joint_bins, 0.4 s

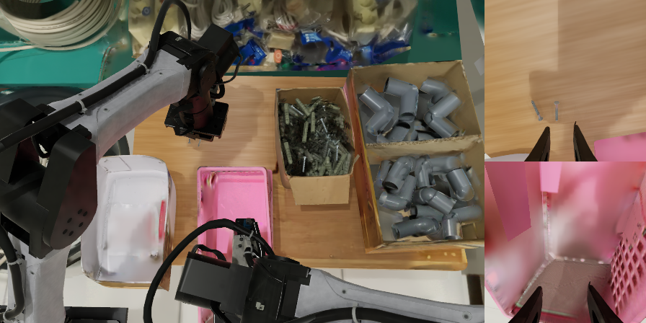R joints 77 97 64 -49 -3 73, 66 10 73, -2 15 -99, 7 -99 -15, 42. L joints -30 129 101 -63 1 -19, 369 91 35, 0 -1 -100, -20 -98 1, 21. Camera 59 4 729, 35 1 -94, 2 -100 0

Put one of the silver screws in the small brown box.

128 128 128 128 128 128 117 128 130 123 136 129 128 60
